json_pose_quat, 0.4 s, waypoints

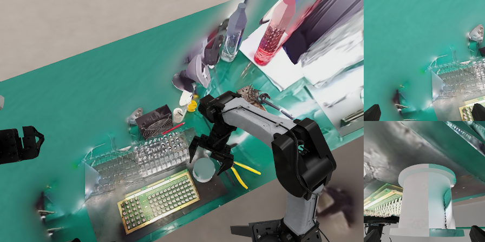R 228 -87 71, -51 35 -79, -51 -86 -5, 94. L 271 360 321, 48 1 -88, 3 -100 1, 94. Camera 56 9 817, 41 -4 -91, -11 -99 0
{"right": {"position": [0.228, -0.087, 0.071], "rotation": [0.110, -0.913, 0.244, 0.309], "gripper": 0.094}, "left": {"position": [0.271, 0.360, 0.321], "rotation": [0.001, -0.969, -0.016, -0.248], "gripper": 0.094}}

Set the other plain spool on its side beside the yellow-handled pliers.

{"right": {"position": [0.220, -0.082, 0.059], "rotation": [0.092, -0.912, 0.236, 0.323], "gripper": 0.095}, "left": {"position": [0.272, 0.360, 0.321], "rotation": [0.002, -0.969, -0.012, -0.248], "gripper": 0.095}}
